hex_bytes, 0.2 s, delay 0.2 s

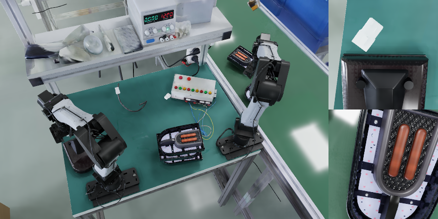R 438 924 836, 26 95 17, 75 -9 -66, 78. L -363 928 548, -10 98 16, 85 0 52, 78. Camera 1031, 0 81 59, 100 0 0

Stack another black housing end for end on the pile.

8668248278108298892C18008008008008008002AA
